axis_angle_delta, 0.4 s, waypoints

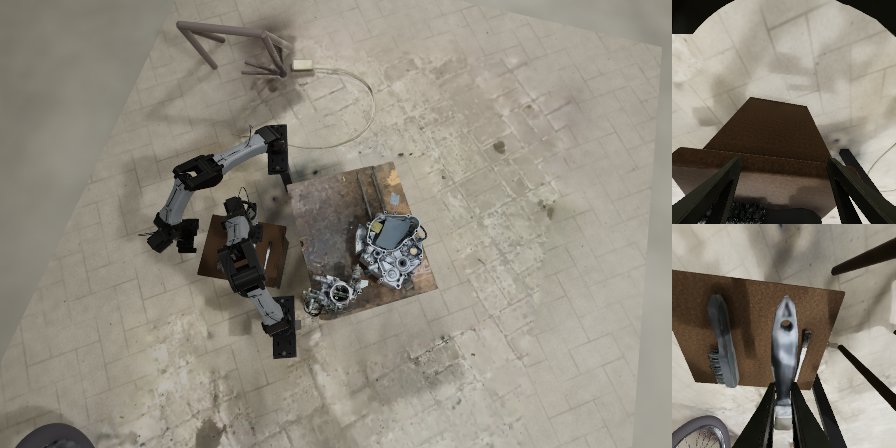R -111 -4 408, 0 -1 -100, 99 -13 0, 17. L -371 32 302, 5 0 -100, 7 100 1, 91. Camera 180 -331 1798, 2 25 -97, 100 -7 0

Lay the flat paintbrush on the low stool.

right position: -3.9 -2.2 -3.7; rotation: -0.13 -0.13 -0.98 4.1; gripper: 0.0
left position: -0.6 -0.2 -1.1; rotation: 0.02 0.06 -1.00 6.5; gripper: 9.1
